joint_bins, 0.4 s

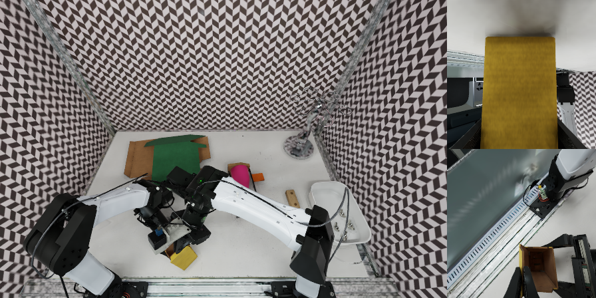R joints 60 106 102 -77 -41 -68, 89 73 214, -52 43 -74, 72 69 -10, 5. L joints -26 98 53 -71 54 -55, 116 99 87, -60 -62 -50, 70 -72 4, 64. Camera -42 -53 797, 64 0 -77, 0 -100 -1

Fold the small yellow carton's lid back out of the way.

126 140 116 102 113 132 8 128 128 128 128 129 128 162
